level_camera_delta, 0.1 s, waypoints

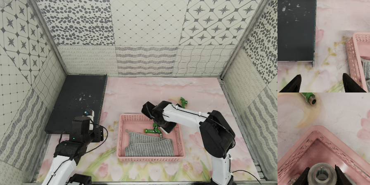R 175 818 435, 41 86 31, 65 -4 -76, 42. L -214 739 364, 6 73 68, 100 -8 0, 70. Camera 886, 0 78 63, 100 -1 0

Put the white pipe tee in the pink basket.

R502519504503501500458 L500500500500500500499
